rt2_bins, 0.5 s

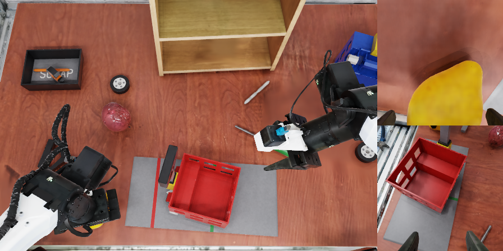R 231 -137 181, -12 70 -70, 98 18 1, 50. L 131 236 46, -1 1 -100, 25 -97 -1, 94. Camera 22 22 855, 37 0 -93, 0 -100 0

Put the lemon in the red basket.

0 128 128 128 128 128 128 117 128 128 125 128 128 128 1
